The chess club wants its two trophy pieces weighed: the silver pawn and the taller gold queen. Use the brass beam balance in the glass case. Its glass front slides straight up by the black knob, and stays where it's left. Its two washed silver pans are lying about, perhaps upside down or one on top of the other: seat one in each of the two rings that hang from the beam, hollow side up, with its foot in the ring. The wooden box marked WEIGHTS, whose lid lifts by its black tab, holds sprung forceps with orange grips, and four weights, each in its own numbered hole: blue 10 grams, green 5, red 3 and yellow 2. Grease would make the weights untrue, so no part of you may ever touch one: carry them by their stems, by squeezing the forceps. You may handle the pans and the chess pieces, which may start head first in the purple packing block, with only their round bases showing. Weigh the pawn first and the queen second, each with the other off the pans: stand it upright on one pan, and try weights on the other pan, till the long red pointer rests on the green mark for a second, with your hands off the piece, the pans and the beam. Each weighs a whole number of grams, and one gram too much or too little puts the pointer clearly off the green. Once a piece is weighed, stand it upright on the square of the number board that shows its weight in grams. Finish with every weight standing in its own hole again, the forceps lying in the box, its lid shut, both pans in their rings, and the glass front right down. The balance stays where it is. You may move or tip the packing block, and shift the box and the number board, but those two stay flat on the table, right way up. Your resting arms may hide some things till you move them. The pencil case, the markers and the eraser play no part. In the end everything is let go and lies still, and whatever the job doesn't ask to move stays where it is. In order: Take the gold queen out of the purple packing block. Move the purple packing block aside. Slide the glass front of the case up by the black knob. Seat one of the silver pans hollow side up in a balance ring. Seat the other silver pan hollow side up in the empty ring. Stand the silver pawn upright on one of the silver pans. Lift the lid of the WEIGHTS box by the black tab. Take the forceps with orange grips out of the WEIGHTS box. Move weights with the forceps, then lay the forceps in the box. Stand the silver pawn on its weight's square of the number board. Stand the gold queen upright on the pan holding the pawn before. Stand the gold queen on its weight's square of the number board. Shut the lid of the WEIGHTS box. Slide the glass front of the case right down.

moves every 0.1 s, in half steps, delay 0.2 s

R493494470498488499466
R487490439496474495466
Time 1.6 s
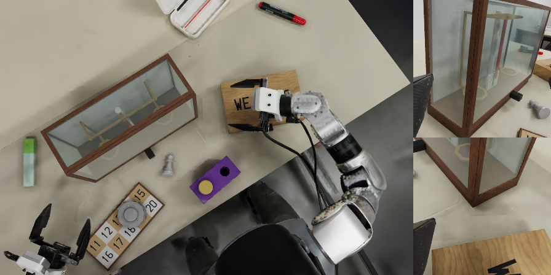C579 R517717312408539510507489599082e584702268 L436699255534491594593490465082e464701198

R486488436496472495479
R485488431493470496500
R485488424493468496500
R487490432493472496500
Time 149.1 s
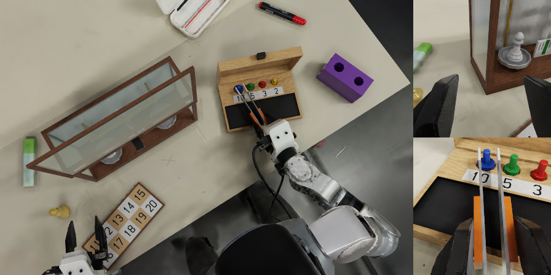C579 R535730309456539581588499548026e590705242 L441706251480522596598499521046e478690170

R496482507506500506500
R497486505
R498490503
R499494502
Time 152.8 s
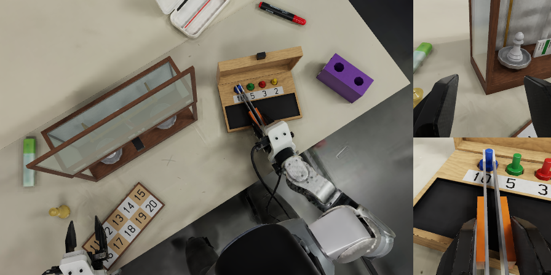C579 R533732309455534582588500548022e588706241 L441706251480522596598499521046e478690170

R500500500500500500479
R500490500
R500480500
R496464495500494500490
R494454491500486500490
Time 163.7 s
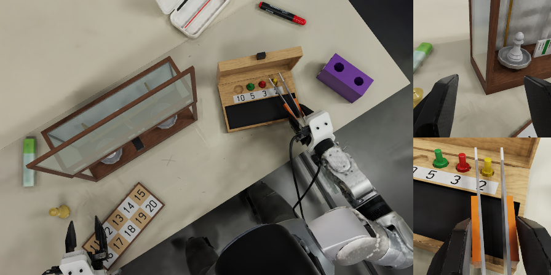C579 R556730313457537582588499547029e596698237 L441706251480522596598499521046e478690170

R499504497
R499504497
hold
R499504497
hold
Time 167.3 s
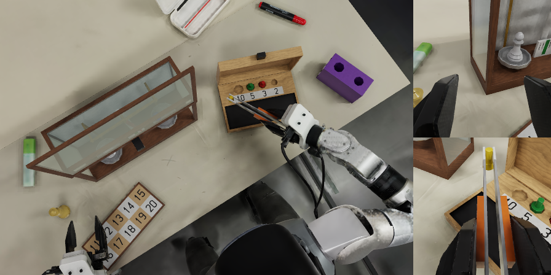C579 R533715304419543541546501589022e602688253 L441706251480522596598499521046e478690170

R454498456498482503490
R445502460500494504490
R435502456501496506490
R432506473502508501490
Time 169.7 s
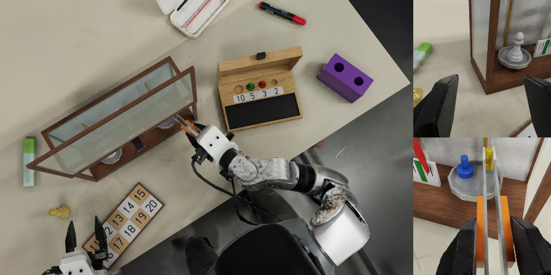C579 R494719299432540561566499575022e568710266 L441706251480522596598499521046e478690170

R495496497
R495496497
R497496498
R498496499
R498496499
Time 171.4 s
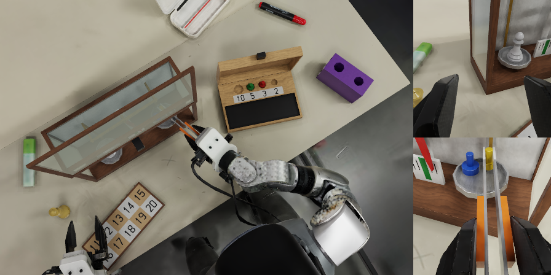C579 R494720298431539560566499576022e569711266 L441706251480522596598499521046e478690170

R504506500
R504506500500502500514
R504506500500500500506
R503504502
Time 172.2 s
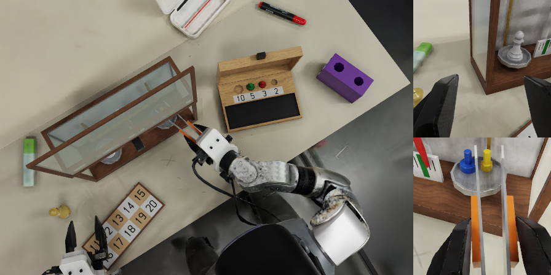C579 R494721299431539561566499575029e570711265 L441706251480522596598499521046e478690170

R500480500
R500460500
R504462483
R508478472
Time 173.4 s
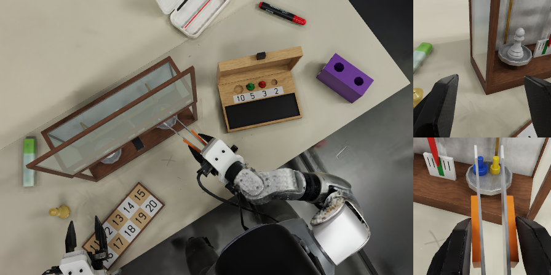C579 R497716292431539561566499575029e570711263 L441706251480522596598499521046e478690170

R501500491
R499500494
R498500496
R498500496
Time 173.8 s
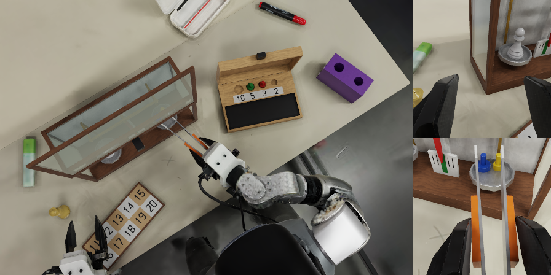C579 R497716290431539561566499576029e571712262 L441706251480522596598499521046e478690170

R499500497
R499498497
hold
R506500499498490503500 L514510523502488501500
R513500499494480506500 L528522544505478503500
R516498501494476510500 L545530560507474504500
R522492502494474513500 L545536567505474503500
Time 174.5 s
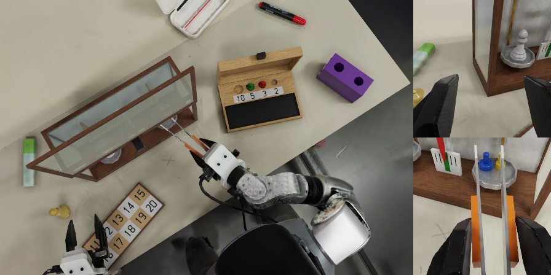C579 R498717289429540558563499578029e573711262 L442706253475520595597499525046e478692172

R530492505494474513500 L543536570505474503500
R537492509494476513500 L542538572505476503500
R547492511497484512500 L539538573502476501500
R560496515500492507500 L537538576499476502500
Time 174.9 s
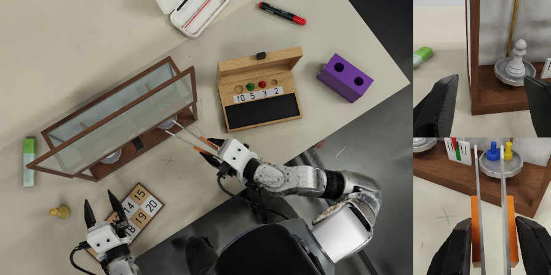C579 R504718289418538542548506588029e586704262 L448711267457513589590498544046e481704181

R567496517504498505500 L537540576496474502500
R546492518507500504500 L530530553494484501500
R551494521510508499500e535460479 L522520528493494503500
R564500522512516496500e536456471 L513508509
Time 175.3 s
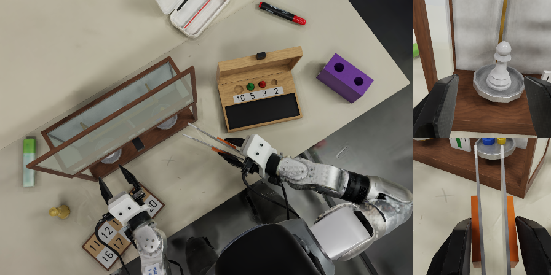C579 R514719289416538538544510589029e596696256 L452716279443512581582497558046e484713193

R574506522512520493500 L512500508
R572502532513528494500 L512496508
R574502540514532493500 L512496508
R557502534510528495500 L512494508
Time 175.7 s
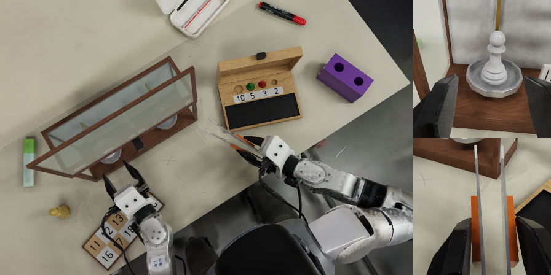C579 R524721291420539546552506585029e601690251 L452718279442514580581499559046e485714196

R549504541508532495500 L510496506
R547506549505536496500 L507496504
R548510559503544495500 L503496502
R540514559499544494500 L502496501
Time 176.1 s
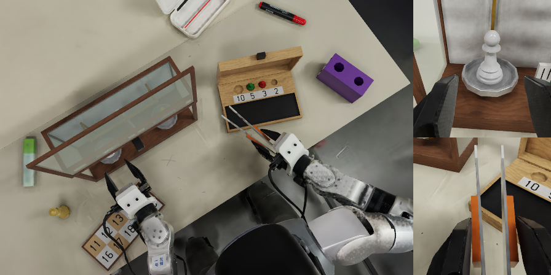C579 R534722298433538563569500573029e602689246 L454718280443514581582500558046e485714196

R527512543498530496500
R521514535497526498500
R519514534497524498500
R516514534497524498500
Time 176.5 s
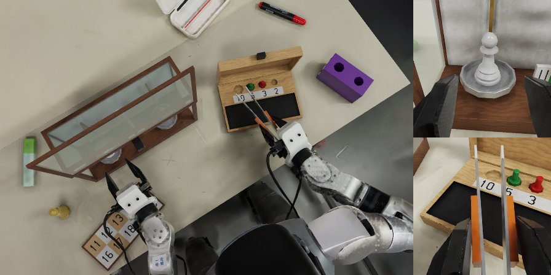C579 R538723305447539575582499558029e600693246 L454717280443513581582500558046e485714196

R515516521496516495500
R512518510498510496500
R508520505
R507520504
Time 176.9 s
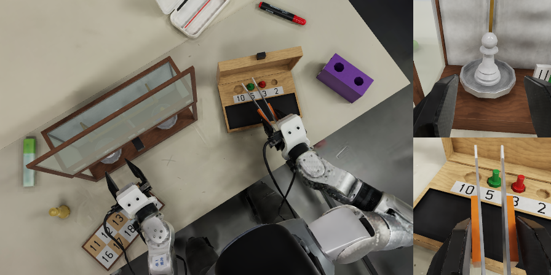C579 R539725309455540580587500549029e598696247 L454717280443513581582500558046e485714196

R505516508
R506516506
R506514506
R506508506
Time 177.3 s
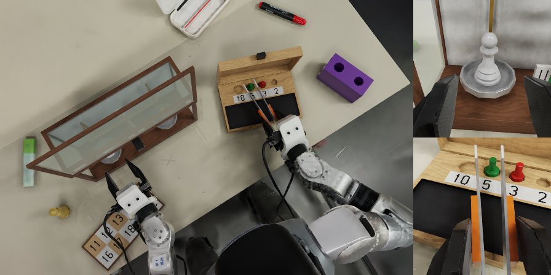C579 R540729310456541580588500548029e597698247 L454717280443513581582500558046e485714196

R504502505
R504498505
R505498503
R504498505
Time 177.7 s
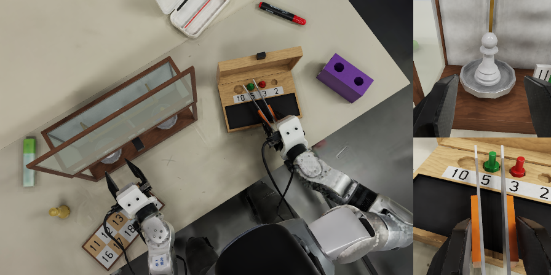C579 R540730310457541580588499548029e596698247 L454717280443513581582500558046e485714196

R504498505
R505498503
R505498503
R503498502
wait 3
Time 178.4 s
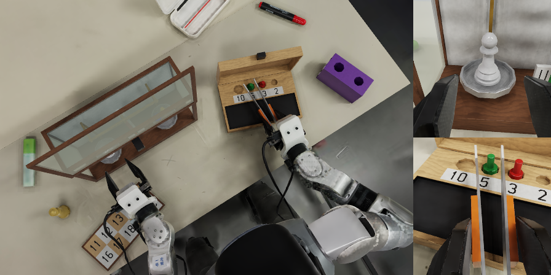C579 R540730310457541581588499548029e596698247 L454717280443513581582500558046e485714196

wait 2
L489504514
L477508528
L478512524
L476516518
L479514518
L477514521
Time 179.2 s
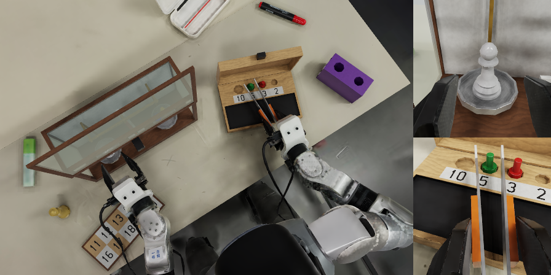C579 R540730310457541581588499548029e596698247 L451717284443512581582500557046e483715200

L482514512
L485512509
L486508510
L488506511
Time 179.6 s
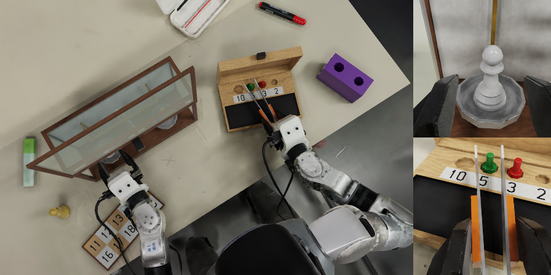C579 R540730310457541581588499548029e596698247 L448719287443513581582501557046e482715204

L488508511
L488508511
L486508510
L490506505501500498494
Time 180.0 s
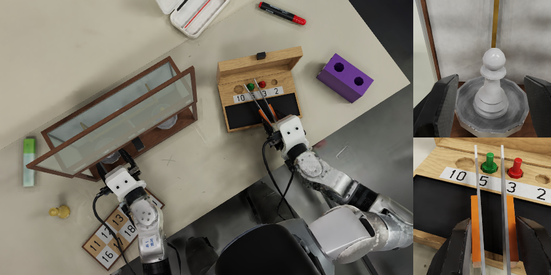C579 R540730310457541581588499548029e596698247 L447719289443513581582500557046e482715206

L493504503501500498494
L496502500501498498488
L496502500498498499488
L496502500500498500488
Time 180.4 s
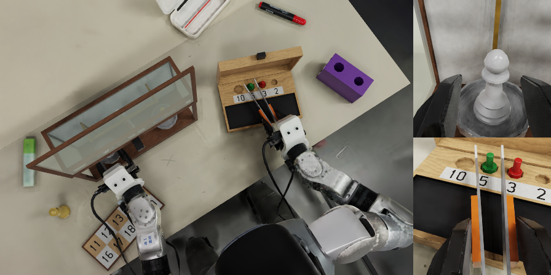C579 R540730310457541581588499548029e596698247 L446720290443512581582500557039e481715207

L497502501498500499488
L497500501500500500488
L497500501500500500488
L498500499500500500490
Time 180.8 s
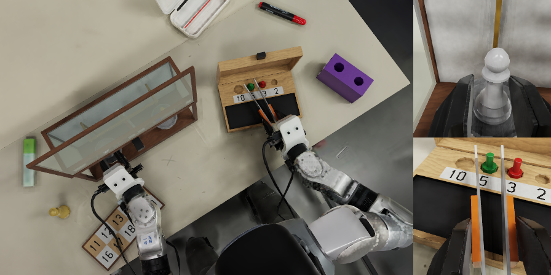C579 R540730310457541581588499548029e596698247 L446720290443513581582500557019e482715207

L498500499500500500491
L500500500500500500495
L500500500500500500495
L500500500500500500495
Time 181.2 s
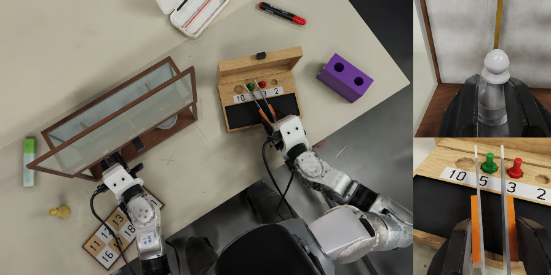C579 R540730310457541581588499548029e596698247 L446720290443513581582500558016e481715207

L500500500500500500504
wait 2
L501484498
L501468498
L517468478
L529478455
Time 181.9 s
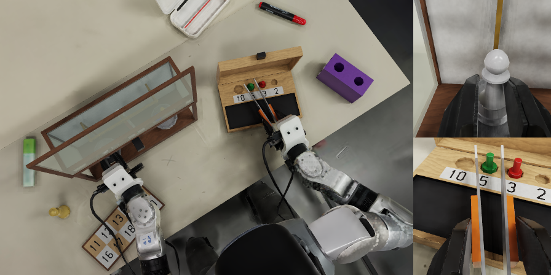C579 R540730310457541581588499548029e596698247 L446719290443513581582500557016e481715206

L538488437
L541490433502498501500
L525494428503488499500
L510500425504480500500
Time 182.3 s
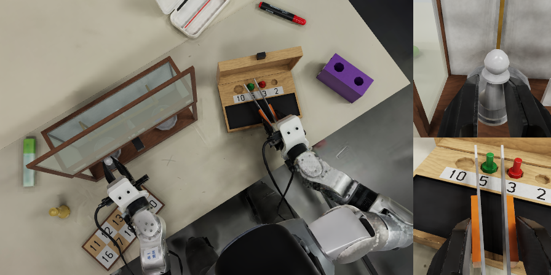C579 R540730310457541581588499548029e596698247 L450717282443514581581500558016e483714198

L498498437505480503500
L492500435504476505500
L487504428502472504500
L487506435502474501500
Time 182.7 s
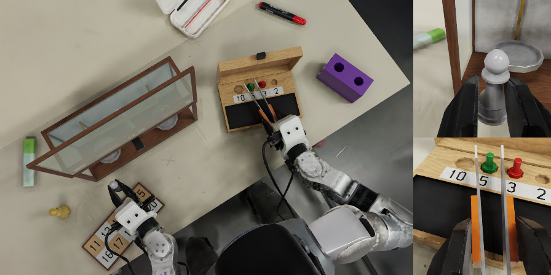C579 R540730310457541581588499548029e596698247 L452718269435514574575499566016e489713189

L486504434503474502500
L487506435502474504500
L488508433501474503500
L494506458501484503500
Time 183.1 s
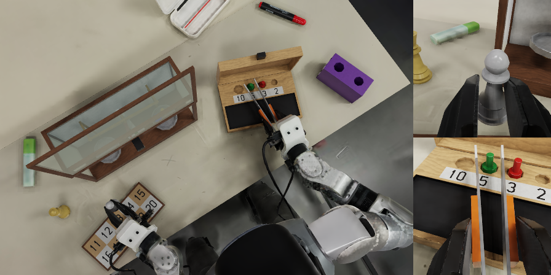C579 R540730310457541581588499548029e596698247 L449720256422514561562499579016e495711183

L495506463499486502500
L496508466499488502500
L495510463497486501500
L496510469497488501500
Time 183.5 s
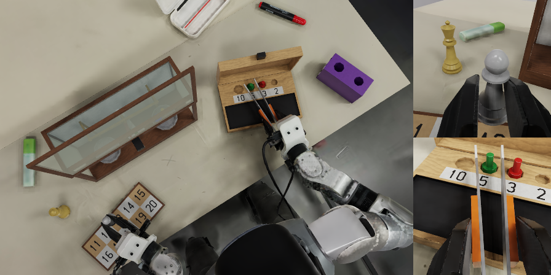C579 R540730310457541581588499548029e596698247 L447721249416512554554499584016e499710180

L498508473498490499500
L501508477498492499500
L501508477497494501500
L500508478497494501500
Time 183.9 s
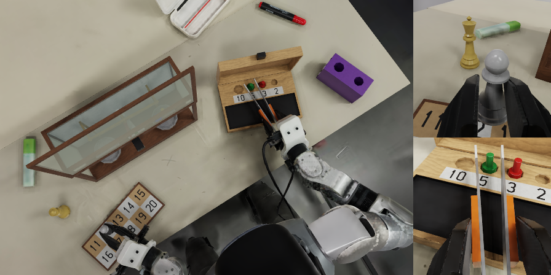C579 R540730310457541581588499548029e596698247 L446721246414512549549499587016e501709179

L500508478497494501500
L501508484
L502506489
L503506492
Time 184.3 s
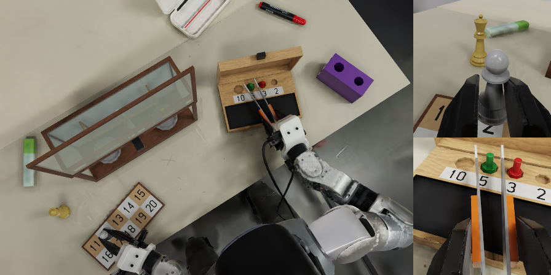C579 R540730310457541581588499548029e596698247 L446722243412512546546499589016e502708178

L504506493
L504506493
L504506493
L502504497
L503502499
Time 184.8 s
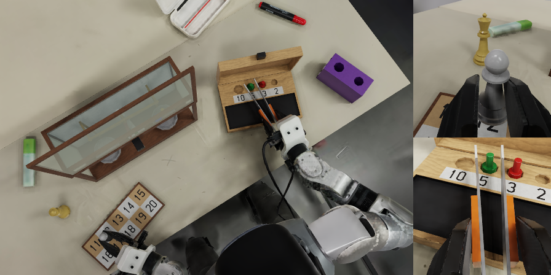C579 R540730310457541581588499548029e596698247 L446722242412512545546499589016e502708178

hold
hold
hold
hold
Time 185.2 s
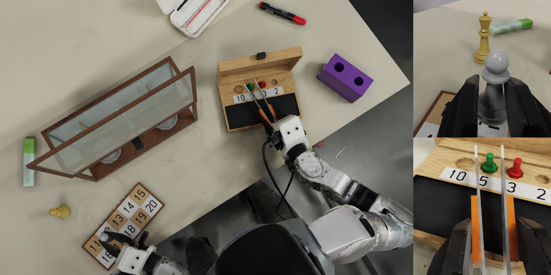C579 R540730310457541581588499548029e596698247 L446722242412512545545500589016e503708178

L494512501
L491522503
L485526505
L488518504
L490516501500498500500
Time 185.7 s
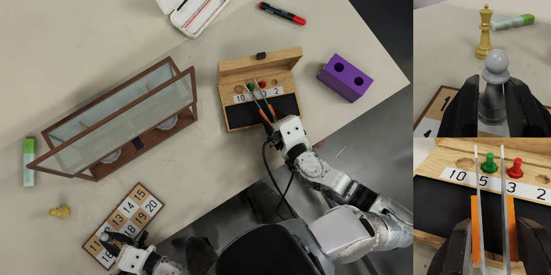C579 R540730310457541581588499548029e596698247 L445725242412513545545500589016e503709179

L493516500
L493516500
L494510501
L496510500
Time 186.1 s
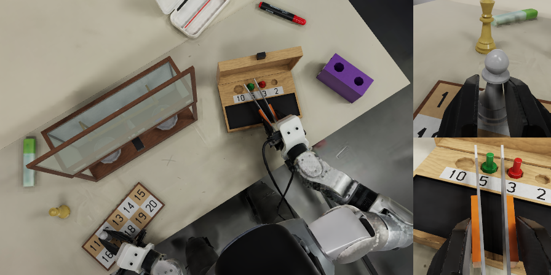C579 R540730310457541581588499548029e596698247 L444728242411513544545500589016e502710180

L497510501
L497508501
L497506501
L498506499497500501517
